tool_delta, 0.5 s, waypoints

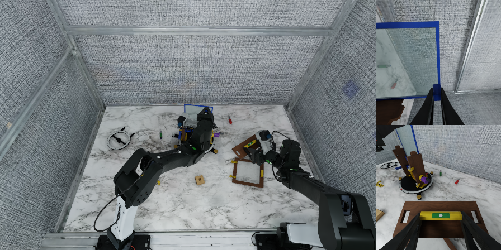R 286 746 488, -52 37 77, 83 0 56, 68. L 81 634 597, 13 1 99, 0 -100 1, 14. Camera 885, 0 78 63, 100 0 0

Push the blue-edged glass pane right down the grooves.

R500500500500500500459 L499493500502500501498
